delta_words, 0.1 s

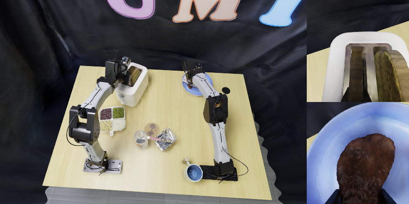R 273 961 652, 27 87 41, 85 -1 -53, 51. L -141 823 606, 31 66 69, 91 0 -41, 15. Camera 1002, 1 89 46, 100 -1 0

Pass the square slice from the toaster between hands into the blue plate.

R left 19 up 65 near 42 tipaway 4 cw 1 tipleft 1 close 6 L up 29 tipaway 0 close 5
